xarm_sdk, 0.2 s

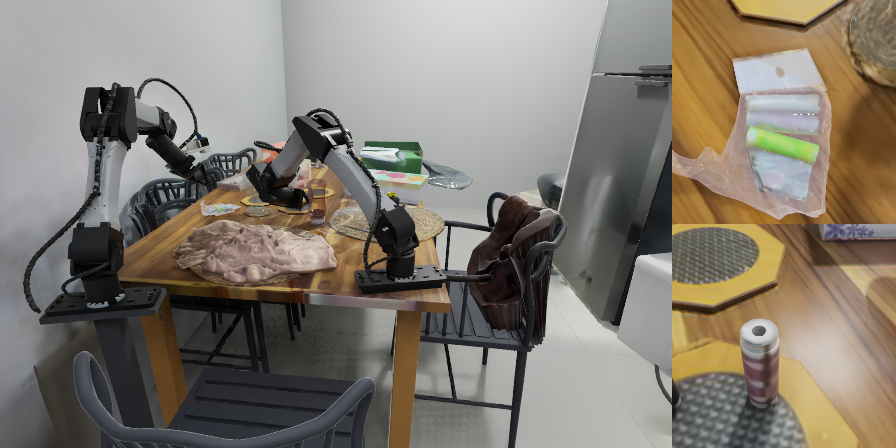R 514 -121 42, 72 -57 -39, -61 -79 4, 43. L 523 207 126, 36 -48 -80, -79 -62 1, 93. Camera -727 -57 451, 92 -14 -37, -15 -99 0
right.set_servo_cartesian([514.0, -121.5, 42.3, 174.8, -67.1, -32.7])
right.set_gripper_position(390)
left.set_servo_cartesian([522.6, 206.9, 126.3, 179.0, -36.9, -51.2])
left.set_gripper_position(848)

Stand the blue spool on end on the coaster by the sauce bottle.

right.set_servo_cartesian([514.8, -121.3, 43.6, 175.6, -67.5, -33.5])
right.set_gripper_position(397)
left.set_servo_cartesian([522.7, 206.9, 126.1, 179.0, -36.9, -51.3])
left.set_gripper_position(850)
